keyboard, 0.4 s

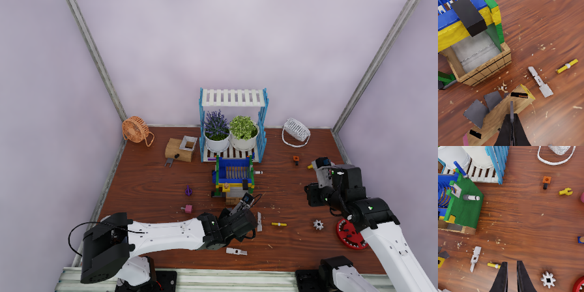R 305 673 362, -19 74 64, 98 12 15, 11. L 72 770 301, 36 73 58, 82 5 -57, 3. Camera 882, 0 77 63, 100 0 0

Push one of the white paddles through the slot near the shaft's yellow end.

R> a53 f76 s33 k18 q3 j16 x1 L> r40 w3 x3
